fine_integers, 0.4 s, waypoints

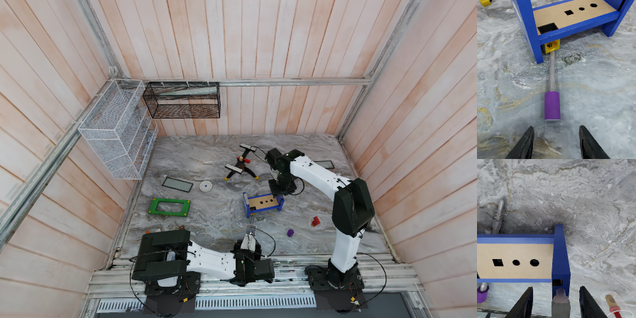R 312 -128 95, 0 -1 -100, 20 -98 1, 45. L 133 12 38, 75 -20 -63, -25 -97 1, 45. Camera -117 59 880, 63 -1 -78, -2 -100 0
31216,-12798,9533,31196,3156,5,4523,13303,1153,3796,27116,-3312,12953,4483

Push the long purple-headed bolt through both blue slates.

31185,-12750,9463,31231,3089,-25,4558,13702,1690,3881,27276,-3318,13270,4413
